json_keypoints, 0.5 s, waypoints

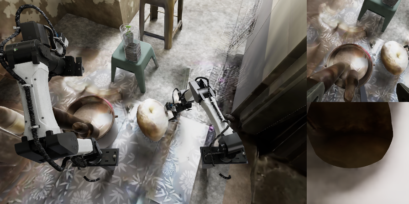R 333 -60 54, -25 83 -50, 96 29 0, 94. L 274 348 649, 49 0 -87, 2 -100 1, 94. Camera -158 30 1188, 47 0 -88, -2 -100 0
{"right": {"points": [362.8, -159.4, 113.9, 278.5, -76.0, 54.0, 387.8, -43.5, 53.9]}, "left": {"points": [216.2, 348.2, 753.5, 275.4, 291.4, 649.1, 273.4, 405.4, 648.2]}}

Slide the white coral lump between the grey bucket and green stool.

{"right": {"points": [363.0, -105.4, 122.0, 265.6, -29.7, 72.7, 369.0, 18.2, 73.6]}, "left": {"points": [216.1, 348.1, 753.6, 275.4, 291.4, 649.1, 273.4, 405.4, 648.3]}}
